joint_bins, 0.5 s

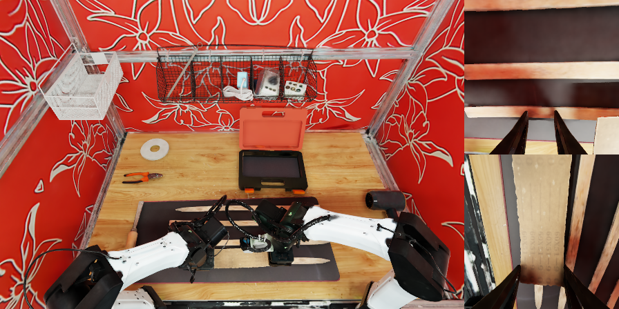R joints 55 94 60 -50 -5 -36, 163 -51 58, 0 13 -99, 100 1 0, 57. L joints -45 74 32 -42 -9 -44, 155 182 20, 17 4 -98, 0 -100 -4, 37. Camera -124 69 875, 65 0 -76, -1 -100 -1

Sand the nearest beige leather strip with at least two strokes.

129 130 130 127 128 129 112 128 128 128 128 128 128 98
